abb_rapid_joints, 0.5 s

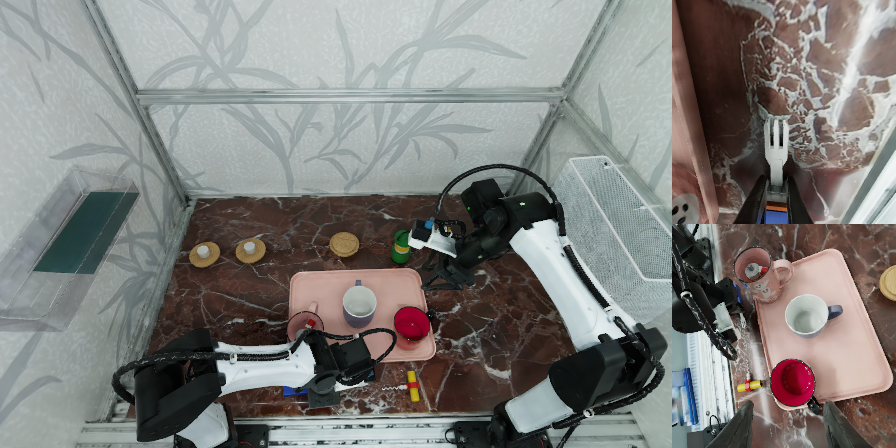R joints 14 90 97 -87 -36 -56, 260 -139 263, -2 60 -80, 95 -23 -20, 47. L joints -66 88 46 -44 -8 16, 112 86 20, 12 1 -99, -99 -12 -12, 14. Camera -116 57 889, 64 -1 -77, -1 -100 0
T_ROB_R: MoveAbsJ [14.5,90.2,96.6,-86.5,-35.6,-56.5], vmax, fine, tool0;
T_ROB_R: g_MoveTo 47.3;
T_ROB_L: MoveAbsJ [-66.5,88.0,45.8,-44.4,-8.0,15.5], vmax, fine, tool0;
T_ROB_L: g_MoveTo 14.4;

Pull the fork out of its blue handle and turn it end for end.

T_ROB_R: MoveAbsJ [16.8,78.0,80.7,-62.9,-34.1,-50.1], vmax, fine, tool0;
T_ROB_R: g_MoveTo 46.1;
T_ROB_L: MoveAbsJ [-66.0,84.0,53.6,-58.0,-6.6,8.4], vmax, fine, tool0;
T_ROB_L: g_MoveTo 0.0;
